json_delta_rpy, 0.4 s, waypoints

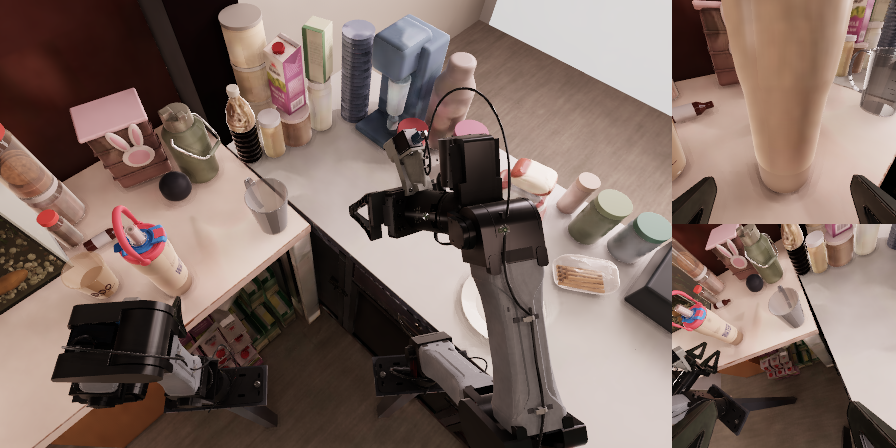R 200 -115 375, 55 55 -63, 41 -83 -37, 92. L 169 345 92, 99 -4 -14, -4 -100 2, 92. Camera -145 -24 900, 51 -4 -86, -7 -100 0

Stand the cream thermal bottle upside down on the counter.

{"right": {"rotation": {"roll": 0.0, "pitch": 0.1, "yaw": 0.0}}, "left": {"position": {"x": 62.8, "y": 1.1, "z": -16.1}, "rotation": {"roll": 0.0, "pitch": -5.1, "yaw": -19.3}}}
